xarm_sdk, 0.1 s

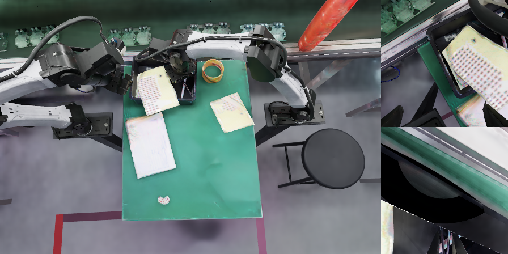R 172 27 12, 7 2 -100, 44 -90 1, 13. L 117 231 161, 37 -20 -91, -50 -87 -1, 91. Camera -237 4 889, 23 0 -97, -6 -100 -1
right.set_servo_cartesian([171.7, 26.8, 12.1, 179.5, -4.0, 26.3])
right.set_gripper_position(117)
left.set_servo_cartesian([116.8, 231.1, 160.8, -179.2, -24.5, -30.1])
left.set_gripper_position(840)

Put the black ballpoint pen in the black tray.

right.set_gripper_position(0)
left.set_gripper_position(848)
